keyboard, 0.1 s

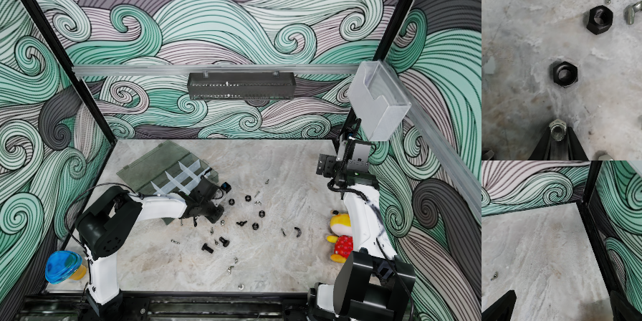R 320 621 506, 16 64 76, 98 0 -21, 92. L -93 852 460, 36 85 38, 72 0 -70, 16. Camera 866, -1 76 64, 100 1 0

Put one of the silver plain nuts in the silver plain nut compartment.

L> x16
